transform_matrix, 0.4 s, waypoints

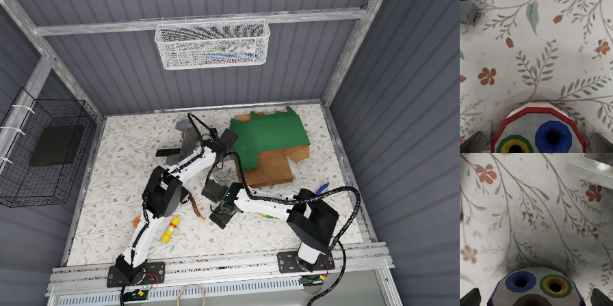R 192 -27 36, 12 13 -98, 75 -67 0, 89. L 464 -4 17, 50 8 -87, 15 -99 0, 89. Camera -87 -37 962, 51 -2 -86, -7 -100 -1
right matrix: 0.655 0.746 0.121 0.192 0.734 -0.666 0.130 -0.027 0.177 0.003 -0.984 0.036; gripper: 0.089
left matrix: 0.856 0.146 0.496 0.464 0.124 -0.989 0.076 -0.004 0.501 -0.004 -0.865 0.017; gripper: 0.089

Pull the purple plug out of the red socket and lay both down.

right matrix: 0.663 0.740 0.115 0.192 0.730 -0.673 0.122 -0.028 0.168 0.003 -0.986 0.035; gripper: 0.048
left matrix: 0.855 0.146 0.498 0.464 0.128 -0.989 0.070 -0.004 0.503 0.003 -0.865 0.017; gripper: 0.049
